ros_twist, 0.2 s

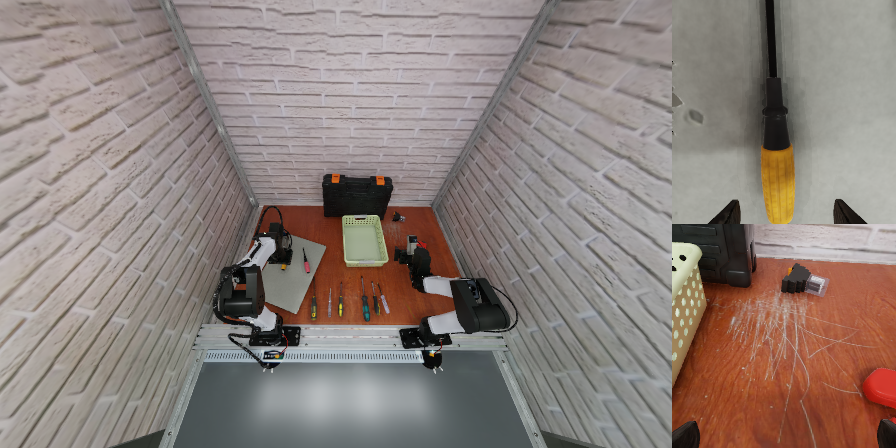R 376 -287 84, 92 -3 -40, 0 -100 7, 91. L 304 312 68, 15 -1 -99, -7 -100 0, 52. Camera -122 65 892, 62 0 -78, 0 -100 1

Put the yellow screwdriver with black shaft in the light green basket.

right_twist: {linear: {x: 0.000, y: 0.000, z: 0.000}, angular: {x: 0.00, y: 0.00, z: 0.00}}
right_gripper: {position: 0.091}
left_twist: {linear: {x: 0.003, y: 0.001, z: -0.038}, angular: {x: 0.00, y: 0.00, z: 0.00}}
left_gripper: {position: 0.052}
